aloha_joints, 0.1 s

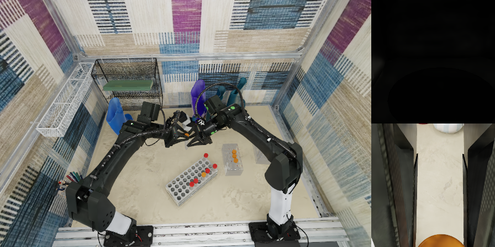R joints 31 112 109 -61 -52 -58, 313 42 247, -19 81 -55, 98 21 -3, 35. L joints -22 87 84 -45 46 38, 314 54 287, 16 -84 -52, -98 -20 2, 20. Camera -107 58 887, 63 -1 -78, -3 -100 -1
[-0.378, 1.512, 1.459, -0.780, 0.804, 0.670, 0.22, 0.543, 1.952, 1.901, -1.062, -0.908, -1.004, 0.38]

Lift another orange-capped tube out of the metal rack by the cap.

[-0.378, 1.512, 1.459, -0.780, 0.804, 0.670, 0.17, 0.547, 1.950, 1.898, -1.047, -0.877, -0.992, 0.30]
